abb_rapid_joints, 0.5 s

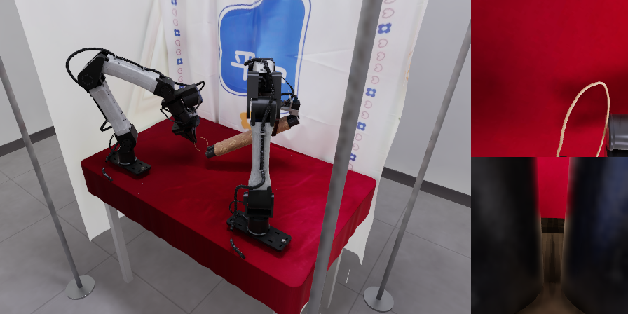R joints 34 107 101 -79 17 90, 331 -145 184, 23 -20 -95, -83 -56 -8, 64. L joints -46 71 44 -43 -4 -75, 194 129 102, 30 -20 -93, 45 -83 32, 2. Camera -669 -731 788, 67 51 -54, 61 -80 0
T_ROB_R: MoveAbsJ [34.2,107.1,100.7,-79.1,17.1,90.1], vmax, fine, tool0;
T_ROB_R: g_MoveTo 64.2;
T_ROB_L: MoveAbsJ [-45.9,70.9,44.5,-42.9,-4.3,-75.0], vmax, fine, tool0;
T_ROB_L: g_MoveTo 2.2;

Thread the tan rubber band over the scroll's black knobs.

T_ROB_R: MoveAbsJ [34.2,106.5,101.0,-78.4,17.6,90.5], vmax, fine, tool0;
T_ROB_R: g_MoveTo 23.0;
T_ROB_L: MoveAbsJ [-51.7,79.1,46.0,-43.7,-6.3,-84.0], vmax, fine, tool0;
T_ROB_L: g_MoveTo 0.0;
